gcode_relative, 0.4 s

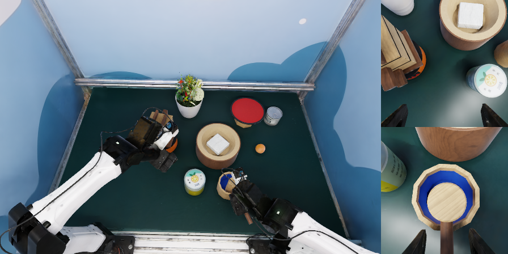R 177 -168 85, 53 21 -82, 37 -93 0, 51. L 282 102 200, 42 -36 -84, -65 -76 0, 85. Camera -80 7 901, 56 1 -83, 3 -100 1

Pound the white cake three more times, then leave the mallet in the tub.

T1 G91 G1 X0.0 Y0.0 Z0.0 A0.0 B0.0 C0.0 S10.5
T2 G91 G1 X-0.1 Y0.2 Z0.4 A0.0 B0.0 C0.0 S86.0
